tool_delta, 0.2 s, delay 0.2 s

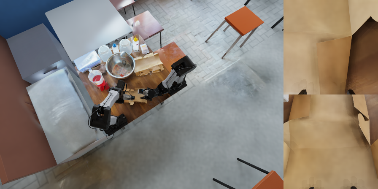R 2 1112 345, -77 64 5, 6 0 100, 40. L -169 1100 308, -1 100 6, -6 6 -100, 46. Camera 1128, 0 95 30, 100 0 0

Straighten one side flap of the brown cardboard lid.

R494502501500498499501 L498505512499499500501
